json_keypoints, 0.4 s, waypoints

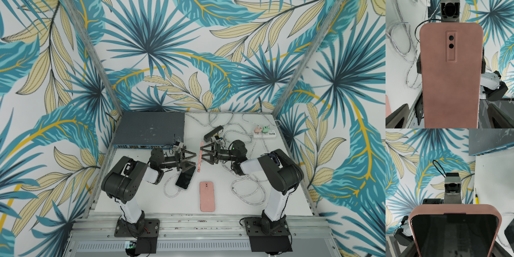R 318 -5 163, 12 99 -1, -3 0 -100, 74. L 278 42 162, 12 -99 -1, 3 -1 100, 89. Camera -106 59 897, 62 -2 -78, -1 -100 1
{"right": {"points": [302.8, -123.8, 164.1, 319.1, -4.5, 210.2, 316.3, -4.9, 116.2]}, "left": {"points": [263.0, 161.6, 163.4, 279.2, 41.9, 216.2, 275.9, 43.1, 107.0]}}

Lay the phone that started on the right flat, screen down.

{"right": {"points": [302.5, -124.3, 163.5, 318.7, -5.0, 202.2, 316.2, -5.4, 122.7]}, "left": {"points": [265.7, 133.3, 164.4, 279.7, 13.8, 218.7, 277.5, 14.2, 108.9]}}
